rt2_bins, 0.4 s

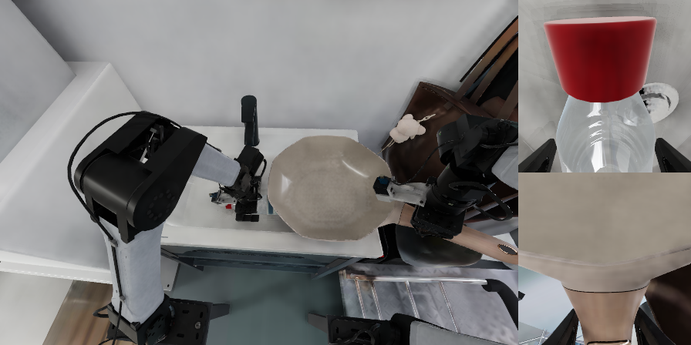R 232 -327 103, -7 -21 -97, 87 -49 4, 52. L 321 62 -85, 8 -22 -97, 100 1 8, 95. Camera 55 1 560, 52 8 -85, 9 -100 -4

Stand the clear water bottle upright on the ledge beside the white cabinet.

0 126 129 128 128 130 128 225 128 128 128 128 128 128 0
